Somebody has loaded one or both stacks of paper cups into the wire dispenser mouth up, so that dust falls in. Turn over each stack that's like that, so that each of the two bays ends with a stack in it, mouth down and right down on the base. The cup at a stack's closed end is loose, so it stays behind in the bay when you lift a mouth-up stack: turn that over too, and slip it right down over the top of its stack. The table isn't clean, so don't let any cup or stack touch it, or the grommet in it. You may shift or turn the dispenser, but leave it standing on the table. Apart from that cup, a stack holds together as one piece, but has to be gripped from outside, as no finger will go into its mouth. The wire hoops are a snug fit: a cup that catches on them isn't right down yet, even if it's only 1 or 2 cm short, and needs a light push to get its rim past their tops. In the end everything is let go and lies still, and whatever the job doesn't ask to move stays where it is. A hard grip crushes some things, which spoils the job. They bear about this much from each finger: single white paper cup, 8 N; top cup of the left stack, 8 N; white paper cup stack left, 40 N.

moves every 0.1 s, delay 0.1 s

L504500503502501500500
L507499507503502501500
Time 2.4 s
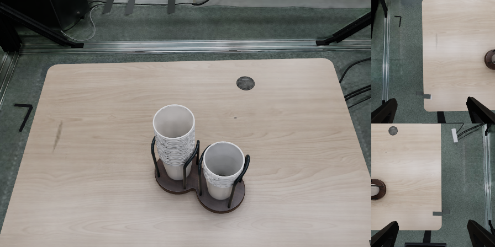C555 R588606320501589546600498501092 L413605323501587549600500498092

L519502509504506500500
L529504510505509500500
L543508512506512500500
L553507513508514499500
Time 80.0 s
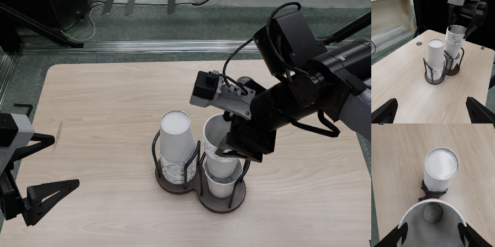C555 R513623332444581518523494597068 L452616315577538552556499417091

R503467490494500497500 L519492507489493484500
R504477489489505499500 L529492508482491475500
R504485490484509501500 L534491511476488468500
R508494491473520506500 L537488515471486462500
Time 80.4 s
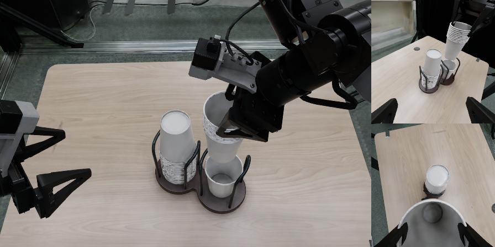C555 R513610332444581518526496597068 L459612316580531552558483421091

R511496495464529511500 L538482518470483459500
R513492502456538523500 L537479520469482457500
R513486510453545533500 L537479522468481456500
R513483509453547543500 L535480524467480456500
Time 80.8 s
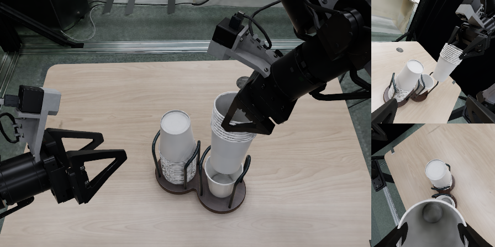C555 R518609332440579511551528581068 L473607318584519552552442437091

R511475505457547550500 L534480525467479456500
R509460504468547559500 L532481524468479457500
R508449508478547564500 L529481524470479457500
R508446515489543563500 L523480523475481462500
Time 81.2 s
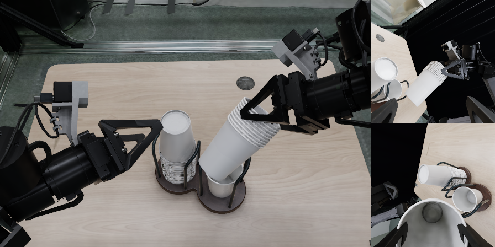C555 R526613332421558519561576522068 L486603322581509558531410470091

R512449522495544563500 L517477521479482466500
R513457518497537555500 L510478516486486474500
R514460512499532549500 L508481511490490480500
R514458509504525540500 L503488508494493487500
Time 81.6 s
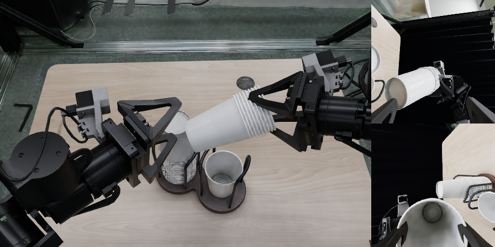C555 R526611334415532541533594495068 L493601326575504566509401496091

R512455507509518530500 L502492506497495492500
R509455506512511520500 L501492505499496495500
R506460504513506512500 L502492503501497496500
R506470500512504507500 L502492503501498497500
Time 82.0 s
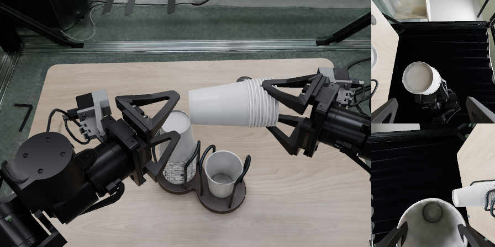C555 R528607336417513555508599488068 L493600327572504569503400502091

R505477498511503504500 L502493502501498497500
R505480498511503503500 L502494502
R504484498510502502500 L501495501
R503489500508501502500 L501497501
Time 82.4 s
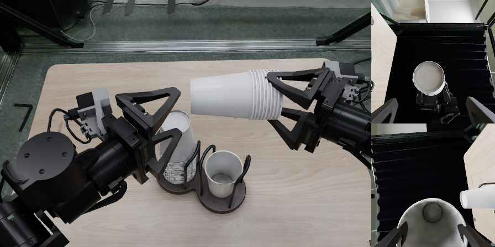C555 R529603336418508557504600493068 L494599327571502570501400501091

R502493501505501501500
R502496501503501500500
R501498501
hold
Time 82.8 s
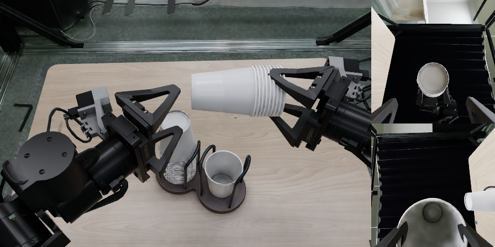C555 R529601335418504558503600498068 L494598327571501571500400501091

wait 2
L504498502501502500500
L508495504502503500500
L514494511502504500500
L518494517502503500500
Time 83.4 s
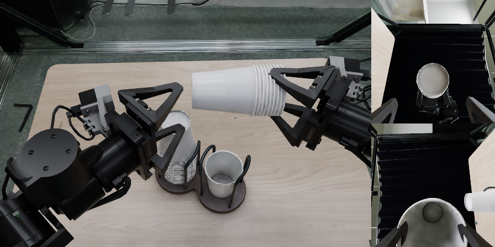C555 R529601336419504558503600498068 L495598329571501571500400501091

L519495522
L519497523502501500500
L514498518
L510498514
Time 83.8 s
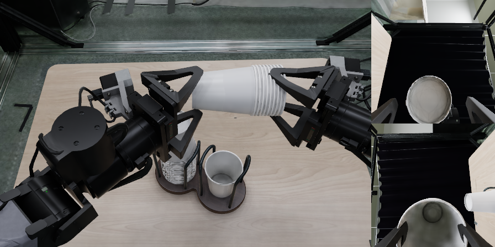C555 R529601336419504558503600498068 L502597335571500570500400500091

L504500507501501501500
L501502504500501502500
L499503502
L499504501
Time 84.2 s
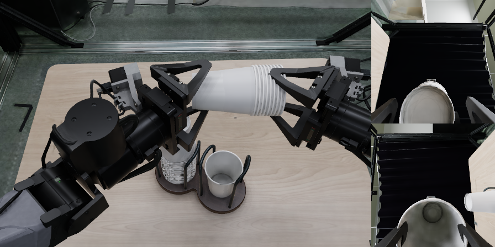C555 R529601336419504558503600499068 L504597338571500570500400500091

L499505501
L499505502
L499505501499501502495
L499505502499501502495
L499505501499501502491
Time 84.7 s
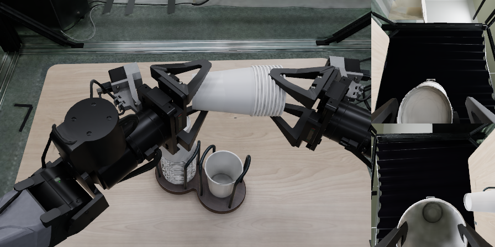C555 R529601336419504558504600498068 L504597338571500570500400500088

L499505501499501502491
L500504500499501502491
L500505500499500502491
L500504500500500502491
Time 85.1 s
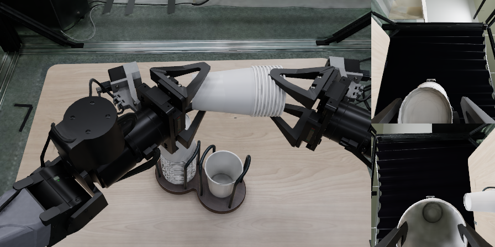C555 R529601336419504558504600498068 L504597338572500570500400500075

L500503500500500501491
L500502500500500501491
L500502500500500500491
L500501500500500500491
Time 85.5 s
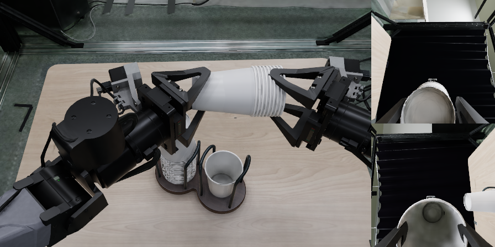C555 R529601336419504558504600498068 L504598338572501569501400500062

L500500500500500500491
L499499500500500500491
L499499500500500499491
L499499500500500499493
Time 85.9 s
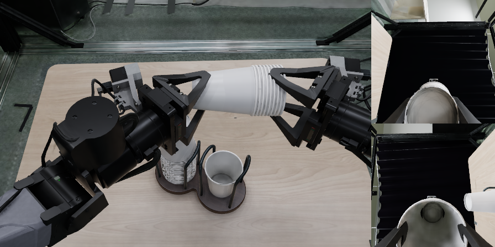C555 R529601336419504558504600498068 L504598338572502569502400500051

L499499500500499499494
L499499500500499499495
R500500500500500501524 L499499500500499499495
R500500500500500501524 L499499500500500499506
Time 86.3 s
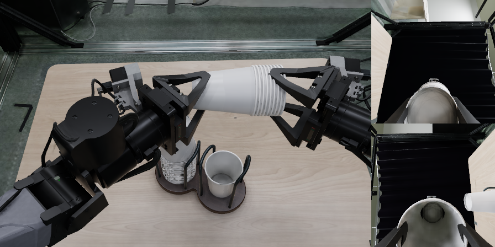C555 R529601336419504558504600498072 L504598338572502569502400500050

R500500500500500500515 L497500498500500500500
L496502497499502500500
R499502498500498500500 L487501494499502501500
R498503497500497499500 L479501492498502503500
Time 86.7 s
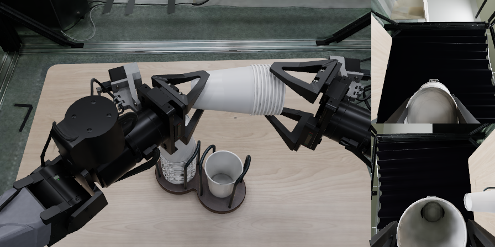C555 R529601336419504558504600498091 L504599338572502569502400501050

R498507496502494496500 L469496487500504510500
R497512495504492492500 L464488484503507516500
R496518493509487486500 L462486482507511529500
R493525491512482481500 L465484480509515539500
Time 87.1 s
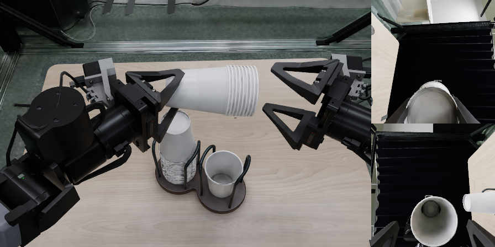C555 R530601335418504557507600503091 L493597339572509569511401500050

R491535489516477474500 L467485478511519548500
R490543487519473469500 L467492474511521554500
R491550485521471464500 L466507474510521560500
R494555484522470461500 L466520477508519564500
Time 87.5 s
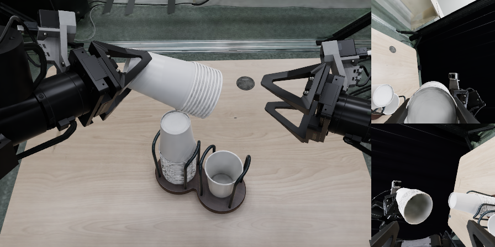C555 R529604336413516546530592525091 L481585337571527565549415482050

R495559480522469460500 L474532482505519566500
R495562475521467459500 L477536484505517566500
R496563473520466459500 L481531486505515560500
R496561471520466458500 L485525485505514555500
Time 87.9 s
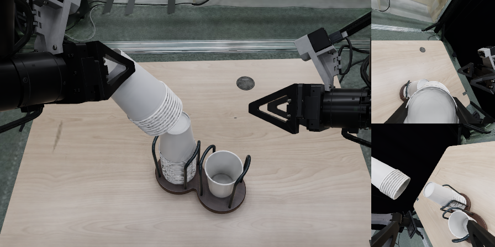C555 R528614336415541533552564556091 L476587335557556561582458462050

R497560472520467459500 L486518488504511543500
R500557473520468459500 L486514492503507533500
R502552478517471463500 L489510495502504520500
R503547482515475466500 L495504497501503511500
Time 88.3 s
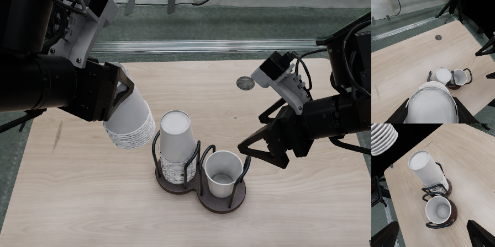C555 R525625331428565524550525583091 L475591333540570560586493450050

R503539488512480472500 L499501497501502506500
R502532492509484478500 L501500497501501504500
R501526492503489485500 L500501497500501503500
R500522490498492490500 L500501497
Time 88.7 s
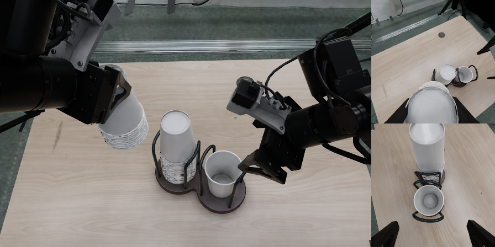C555 R525631330442577525537497593091 L474592333538571560586498449050

R499519489495494494500 L500501497
R498518489493496496500 L500501497
R498517489492496497500 L500501498
R498517488492497497500
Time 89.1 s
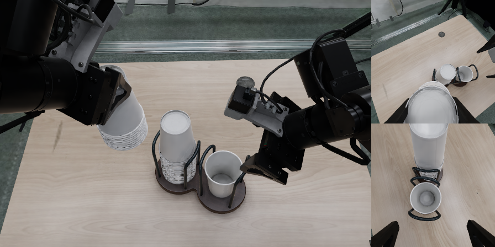C555 R525632330445579526534492594091 L474592332537571560586498448050

R498517488492497497500
R498515489492497497500
R499511491494498498500
R500506494496499499500
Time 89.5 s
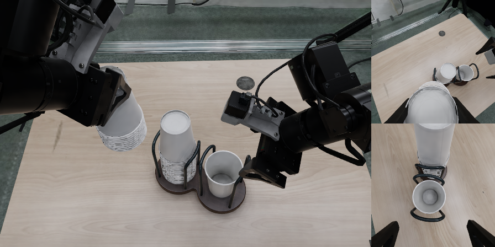C555 R525635329446581522532496595091 L474592332537572560585499448050

R500501496
R499500497
R499499498
hold
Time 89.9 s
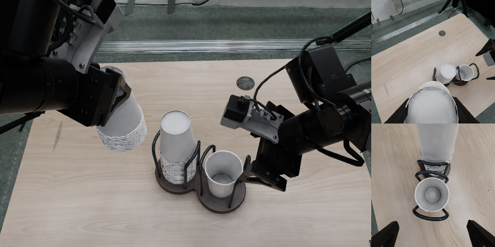C555 R525637328447583519531498595091 L474592332537572559585499448050

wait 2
R498505502502502501500
R496512505503504500500
R492525506503507501500
R490532509504510501500
R486534515506510501500
R483532521507509501500
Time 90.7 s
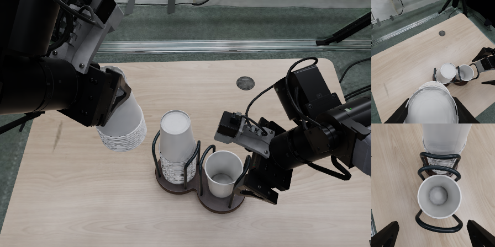C555 R522646325448584517533501594091 L474592332537572559585499448050

R479520525507507502500
R479515525506506501500
R483508521505506501500
R486502518504505500500
